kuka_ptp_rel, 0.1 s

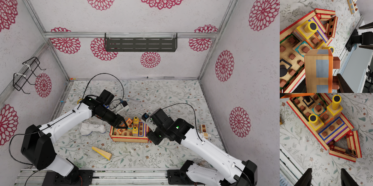R joints 44 62 57 -58 -3 -2, 175 -122 174, 30 34 -89, 74 -67 -1, 51. L joints -32 91 72 -54 40 0, 225 32 172, -14 -67 -73, -59 -54 60, 43. Camera -130 -65 890, 63 1 -77, 0 -100 -1

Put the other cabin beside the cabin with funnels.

R: PTP_REL {A1 -0.81, A2 0.56, A3 0.43, A4 1.63, A5 -1.21, A6 -1.33}
R: GRIP(91.3)
L: PTP_REL {A1 0.59, A2 1.59, A3 1.56, A4 0.38, A5 0.90, A6 -1.23}
L: GRIP(0.0)
